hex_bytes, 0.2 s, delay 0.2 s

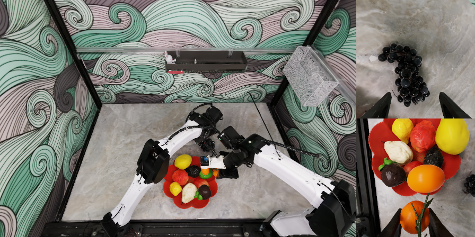R 166 731 322, -32 95 2, 2 -1 100, 39. L 132 786 553, 13 89 44, 87 -32 38, 73. Camera 883, 0 76 64, 100 0 0

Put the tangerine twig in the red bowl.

800800800800800800FFF8008008007FF808802387
